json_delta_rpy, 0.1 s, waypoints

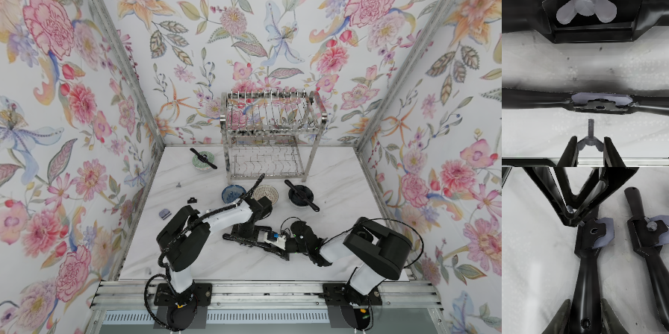R 171 -5 13, 15 84 -53, 99 -16 2, 26. L 172 90 42, -17 9 -98, -23 -97 -5, 24. Camera -113 69 887, 62 -1 -78, 0 -100 1

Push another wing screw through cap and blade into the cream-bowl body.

{"right": {"rotation": {"roll": -0.3, "pitch": 0.2, "yaw": -0.5}, "grip": 0.00}, "left": {"position": {"x": 9.9, "y": -10.3, "z": 8.5}, "rotation": {"roll": -3.4, "pitch": -2.5, "yaw": 0.3}, "grip": 0.12}}
